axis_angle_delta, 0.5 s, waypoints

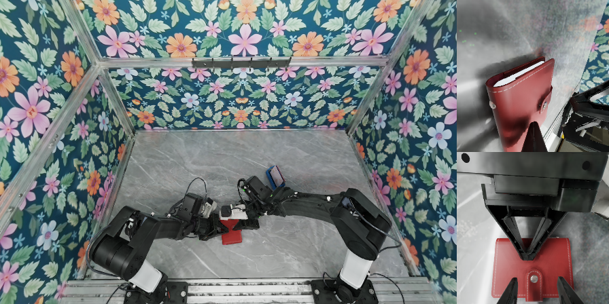R 218 44 59, -8 61 -79, 99 14 1, 41. L 203 80 30, 5 -80 -60, 9 -59 80, 0. Camera -114 65 907, 62 0 -78, -1 -100 -1

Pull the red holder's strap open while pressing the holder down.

right position: -0.3 0.0 -3.0; rotation: -0.83 0.45 -0.34 2.6; gripper: 4.0
left position: 0.1 0.6 -1.5; rotation: 0.75 -0.03 0.67 2.7
